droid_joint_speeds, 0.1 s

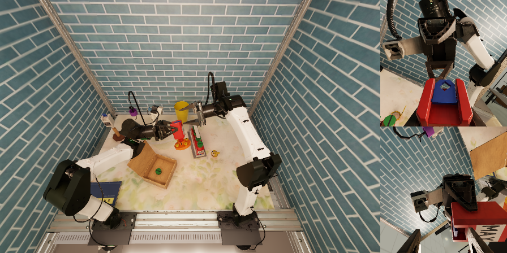R joints 17 109 123 -66 -70 73, 347 -38 387, -7 96 -26, -53 -25 -81, 61. L joints -24 93 59 56 62 -50, 314 -3 350, 3 -99 17, -86 6 50, 46. Camera -58 -60 801, 64 -1 -77, -1 -100 1

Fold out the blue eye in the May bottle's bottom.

[-0.01, 0.04, 0.04, -0.07, -0.01, -0.05, 0.37, 0.00, 0.00, 0.00, 0.00, 0.00, 0.00, 0.63]
